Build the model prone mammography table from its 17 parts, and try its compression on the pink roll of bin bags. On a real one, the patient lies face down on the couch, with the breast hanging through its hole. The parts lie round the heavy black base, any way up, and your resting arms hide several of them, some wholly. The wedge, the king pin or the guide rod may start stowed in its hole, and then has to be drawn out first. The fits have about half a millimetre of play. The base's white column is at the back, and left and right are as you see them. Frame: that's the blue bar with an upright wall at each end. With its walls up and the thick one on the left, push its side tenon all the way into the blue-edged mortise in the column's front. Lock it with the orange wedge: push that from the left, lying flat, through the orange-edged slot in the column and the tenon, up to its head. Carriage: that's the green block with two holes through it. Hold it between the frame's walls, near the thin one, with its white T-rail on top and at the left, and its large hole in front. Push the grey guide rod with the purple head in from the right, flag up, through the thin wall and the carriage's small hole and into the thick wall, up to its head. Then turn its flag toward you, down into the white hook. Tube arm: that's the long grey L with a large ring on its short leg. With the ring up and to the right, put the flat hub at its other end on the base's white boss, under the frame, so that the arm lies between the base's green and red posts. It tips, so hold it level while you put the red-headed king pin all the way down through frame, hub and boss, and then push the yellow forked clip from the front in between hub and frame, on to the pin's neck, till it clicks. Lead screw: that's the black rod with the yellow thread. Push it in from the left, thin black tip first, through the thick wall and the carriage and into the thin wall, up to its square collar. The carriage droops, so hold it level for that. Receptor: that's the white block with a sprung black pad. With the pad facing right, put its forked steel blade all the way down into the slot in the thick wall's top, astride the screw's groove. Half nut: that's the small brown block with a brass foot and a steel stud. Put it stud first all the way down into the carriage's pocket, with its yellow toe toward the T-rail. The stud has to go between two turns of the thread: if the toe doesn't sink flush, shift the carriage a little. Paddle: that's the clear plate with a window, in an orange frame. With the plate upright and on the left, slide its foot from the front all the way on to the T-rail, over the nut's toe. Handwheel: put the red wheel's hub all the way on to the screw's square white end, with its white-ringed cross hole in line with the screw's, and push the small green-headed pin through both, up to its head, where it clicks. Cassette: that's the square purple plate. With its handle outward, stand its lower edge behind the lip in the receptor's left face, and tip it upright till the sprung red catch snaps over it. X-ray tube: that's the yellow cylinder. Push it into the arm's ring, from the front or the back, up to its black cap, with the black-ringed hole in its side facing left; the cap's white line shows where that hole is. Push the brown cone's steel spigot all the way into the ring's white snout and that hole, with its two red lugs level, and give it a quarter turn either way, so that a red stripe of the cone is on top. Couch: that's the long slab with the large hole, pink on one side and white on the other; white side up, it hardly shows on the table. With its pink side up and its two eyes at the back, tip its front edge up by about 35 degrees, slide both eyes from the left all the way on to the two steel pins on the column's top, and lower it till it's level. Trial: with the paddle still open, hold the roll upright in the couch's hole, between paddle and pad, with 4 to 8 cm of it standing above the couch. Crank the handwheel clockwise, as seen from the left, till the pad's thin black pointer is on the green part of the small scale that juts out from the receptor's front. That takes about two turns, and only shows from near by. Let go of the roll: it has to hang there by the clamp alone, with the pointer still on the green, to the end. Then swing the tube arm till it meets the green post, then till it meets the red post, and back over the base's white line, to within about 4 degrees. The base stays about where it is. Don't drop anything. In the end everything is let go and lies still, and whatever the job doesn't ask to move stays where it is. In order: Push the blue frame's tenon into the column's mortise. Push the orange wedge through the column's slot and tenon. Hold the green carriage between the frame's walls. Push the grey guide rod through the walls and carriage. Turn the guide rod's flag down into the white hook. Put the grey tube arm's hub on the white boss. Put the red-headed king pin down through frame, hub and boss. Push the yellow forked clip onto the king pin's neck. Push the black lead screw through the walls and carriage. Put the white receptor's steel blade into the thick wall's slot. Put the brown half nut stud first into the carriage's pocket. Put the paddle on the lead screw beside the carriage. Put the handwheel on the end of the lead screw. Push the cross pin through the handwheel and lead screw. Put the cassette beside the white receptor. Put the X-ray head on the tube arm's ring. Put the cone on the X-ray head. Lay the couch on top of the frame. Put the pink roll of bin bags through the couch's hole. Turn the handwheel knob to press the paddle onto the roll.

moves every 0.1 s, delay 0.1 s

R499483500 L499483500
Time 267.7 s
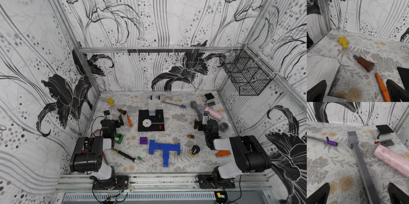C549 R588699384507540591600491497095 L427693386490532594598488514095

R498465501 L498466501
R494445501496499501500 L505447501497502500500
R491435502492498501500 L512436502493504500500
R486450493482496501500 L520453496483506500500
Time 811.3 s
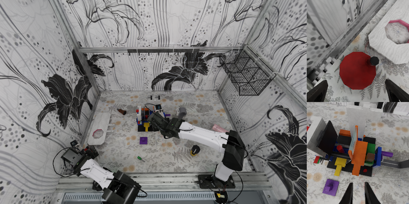C549 R506673365485570570598501520021 L393702322462579548579500561091

hold
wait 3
L497508504499499500500
L495514508
L494514509
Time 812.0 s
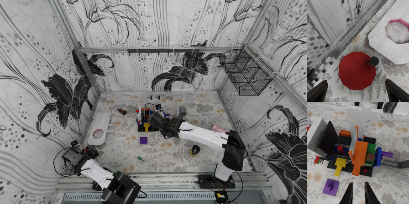C549 R506672365485569570598501520021 L393704322462579548579501561091

L491511508
L489506508502497503500
L489504508502498503500
L491503506502498502500
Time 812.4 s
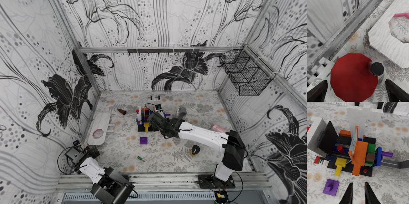C549 R506672365485569570598501520021 L392710324464581546579500562091

L491503506
L492503506
L493505506
L494504505
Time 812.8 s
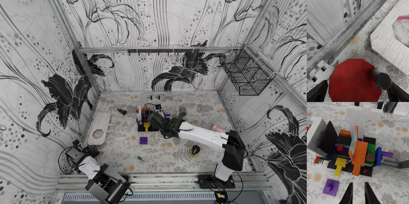C549 R506672365485569570598501520021 L390712326463581546578500563091

L495501503
L496499502
L497498501501500502460
L498499501500500501460
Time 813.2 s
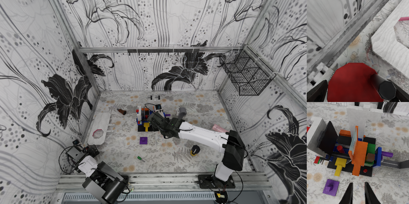C549 R506672365485569570598501520021 L389712327462580547578500563082

L499500500500500501460
L499500500500500500460
L499500500500500500460
hold
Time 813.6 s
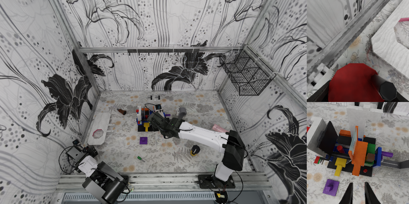C549 R506672365485569570598501520021 L389712327462580547578500563074

hold
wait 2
R486504503501493501500 L499490501
R471508506503486503500 L498480502
R463510506504481504500 L500466504500500498490
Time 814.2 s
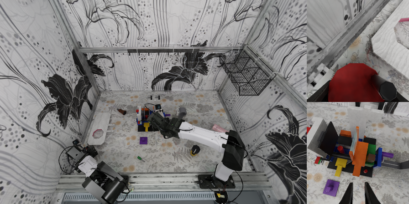C549 R505672366483569571598501522021 L389712327462580547578500563074

R462511505505479504500 L500453507500500497490
R467511503505480504500 L503452508500500496490
R467509502506480504500 L512459511497501488490
R466508502507479504500 L520466513495501482490
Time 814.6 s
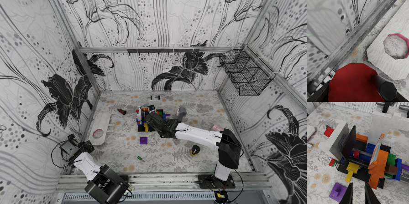C549 R495675368469564570592503538021 L388698330463580548579499562074

R471506502506481504500 L521474511495500481490
R470505501508480504500 L525477513493499478490
R468503501510478504500 L530478516492499475490
R476503500508483504500 L533477522490499473490
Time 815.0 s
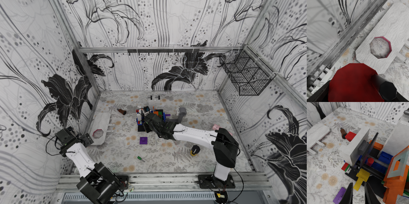C549 R486676368455559568584502554021 L391689336477587544579490561074

R485503500506488503500 L534477522489498473490
R493501500503493502500 L537482519487496472490
R497501500502495501500 L538485517486494472490
R499503500501497501500 L539490515485492472490
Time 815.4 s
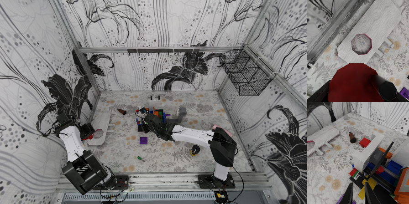C549 R481676368447554566578501562021 L398682346498594534576479562074

R500504500 L539492515485491473490
R500504500 L538494514484489473490
R500502500 L537495514484488474490
L535498513484486475490
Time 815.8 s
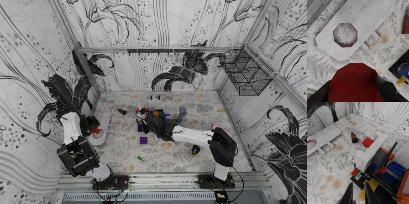C549 R480677368445553565577501564021 L407681355518596522566472569074

R502501501 L535499512484485475490
R502502501 L534501512483484476490
R502501501 L533502513483483476490
L532503512482483477490
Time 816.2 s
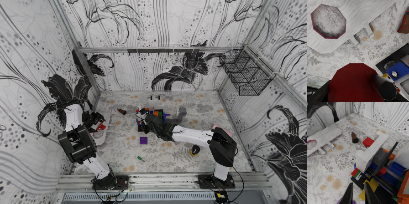C549 R480677368445553564576501565021 L414683362535593512551470581074

L531503512482483477490
L531502511481483478490
L531502511480483478490
L532502510479483478490
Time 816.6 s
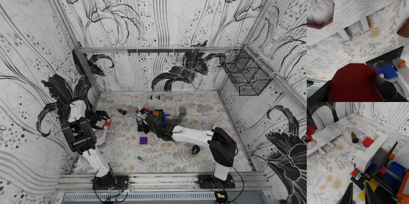C549 R480677368445553565576501565021 L420688368550587505534475591074

L532502510478483479490
L532502509477483479490
L533502509476483480490
L534502508475483480490
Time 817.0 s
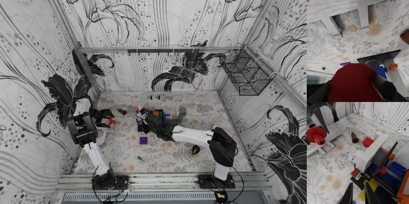C549 R480677368445553565576501565021 L427692374562578499518486597074

L535502508473483481490
L538501507474484482490
L539499505475485484490
L536496503477486486490
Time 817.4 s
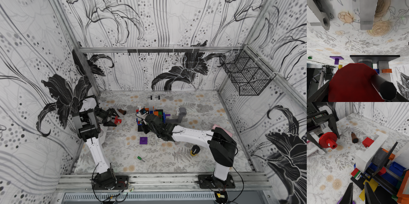C549 R480677368445553565576501565021 L436698379572569494505503600074

L532493501482489489490
L526491499487492491490
L522491497490494492490
L520491495491495493490
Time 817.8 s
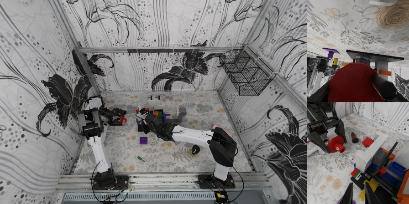C549 R480677368445553565576501565021 L443698381576564491500514599074

L518491493492495494490
L517490493493496494490
L516488494494496495490
L516485495495497495490
